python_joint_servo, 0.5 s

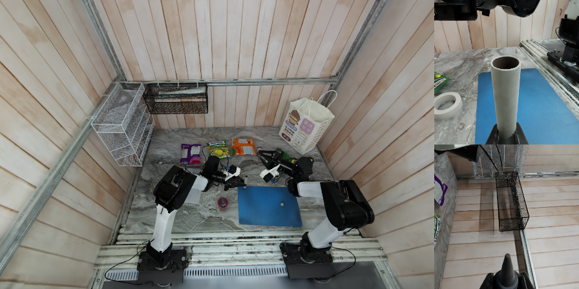R joints 4 94 33 74 -53 -78, 372 -144 245, 53 84 13, -4 -13 99, 24. L joints -32 123 61 42 72 20, 294 -70 114, -26 -96 -11, -96 26 0, 13. Camera -117 61 905, 64 -1 -76, -3 -100 -2
right.servo_j([0.075, 1.646, 0.582, 1.291, -0.927, -1.368])
right.gripper.move(0.024)
left.servo_j([-0.563, 2.152, 1.058, 0.725, 1.251, 0.352])
left.gripper.move(0.013)

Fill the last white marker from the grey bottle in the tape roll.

right.servo_j([0.042, 1.591, 0.456, 1.229, -0.796, -1.034])
right.gripper.move(0.000)
left.servo_j([-0.565, 2.148, 1.048, 0.726, 1.248, 0.345])
left.gripper.move(0.000)
